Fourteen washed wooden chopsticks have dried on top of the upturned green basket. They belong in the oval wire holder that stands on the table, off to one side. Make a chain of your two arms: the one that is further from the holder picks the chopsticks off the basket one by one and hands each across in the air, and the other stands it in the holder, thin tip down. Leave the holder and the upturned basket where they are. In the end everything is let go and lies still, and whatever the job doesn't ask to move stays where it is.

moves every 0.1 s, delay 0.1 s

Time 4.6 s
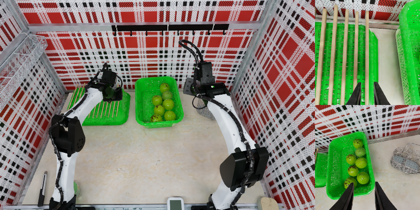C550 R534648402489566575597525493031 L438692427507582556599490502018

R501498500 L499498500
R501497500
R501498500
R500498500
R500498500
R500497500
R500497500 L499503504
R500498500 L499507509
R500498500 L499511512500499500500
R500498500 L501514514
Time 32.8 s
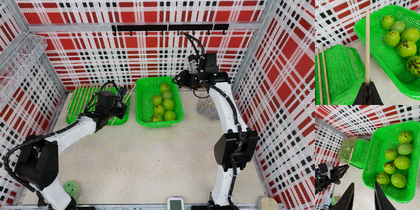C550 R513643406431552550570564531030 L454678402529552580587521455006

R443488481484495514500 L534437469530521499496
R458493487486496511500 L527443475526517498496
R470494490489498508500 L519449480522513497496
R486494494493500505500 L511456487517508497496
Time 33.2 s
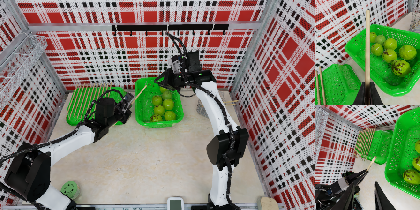C550 R494640401421548537559576527030 L464670394543538582576533444006

R496493496497501503500 L506462490514505496496
R500493498 L503466492511503496496
R501493499 L502468492510502495496
R501493499 L501468492509502495496
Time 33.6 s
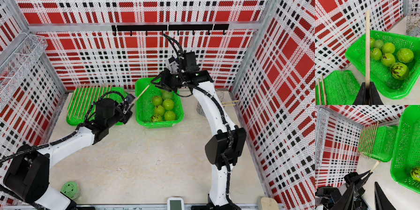C550 R492641400419548535557579522030 L466667393546534582573537443006

R501493499 L501468493509502495496
R501493499 L501471494508502496496
R501493499 L501480496506501497496
R501493499 L501493498
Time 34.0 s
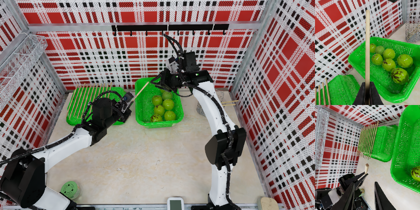C550 R492641400419548535556580522030 L466660391549526583574538445006

R501493499 L500503500
R501494499 L499505500
R501496499 L500504501
R501497499 L499504501
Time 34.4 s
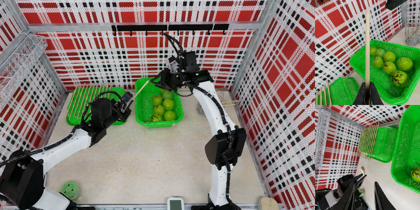C550 R492640400419547535556580523030 L466658391549524584574539445006

R501498499 L500504501
R501498499 L500504501
R501499499 L500504501
R501499499 L500504501
R501499499 L500504501
L500504501
L499504500
L500504500
L500503500
R491504502 L499503501
R481509506 L500503500
R474514511 L499502500
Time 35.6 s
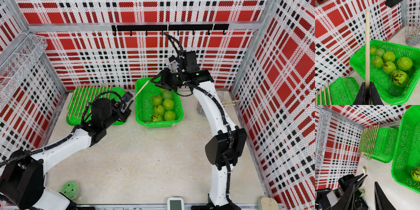C550 R491639400419546535556580523030 L466659391549524584574539445006

R470519515
R475523519498503499500
R481526522497504499500
R489524520497504498500
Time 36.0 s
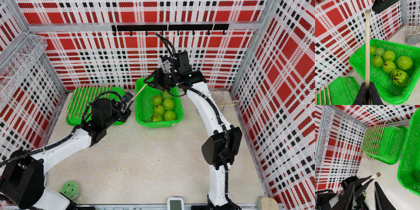C550 R483639399417545534554580527030 L466659391549525583574539445006

R494518517498504499500
R496515515499503499500
R496515514498503499500
R496516514499503498500
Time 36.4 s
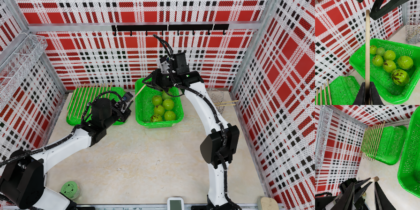C550 R482641401418545534555580525030 L466660391548525584574539445006

R496516514499503498470
R497515512499503498470 L502499499
R498511509499502499489 L504499498
R499505503 L503497499
